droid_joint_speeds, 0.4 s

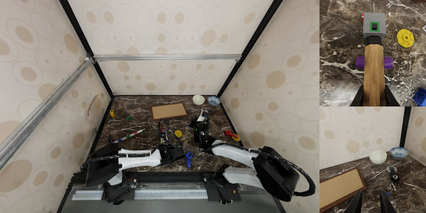R joints 36 77 28 34 50 19, 351 -210 188, 95 -27 -18, -29 -95 -13, 25. L joints -75 94 54 -34 -33 -78, 176 14 82, 59 -9 -80, 9 -98 18, 28. Camera -55 64 799, 63 -1 -77, -1 -100 0

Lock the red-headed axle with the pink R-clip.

[0.00, 0.00, 0.00, 0.00, 0.00, 0.00, 0.74, 0.00, -0.01, 0.00, 0.03, 0.03, 0.00, 1.00]
